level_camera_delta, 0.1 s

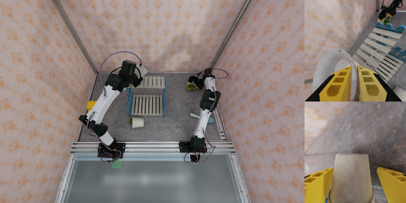R 381 946 734, -39 80 46, 83 52 -21, 93. L -85 617 544, 34 62 71, 61 43 -66, 11. Camera 985, 0 87 50, 100 1 0

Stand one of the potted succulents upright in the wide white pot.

R503492505504504494500 L502518495495501503490
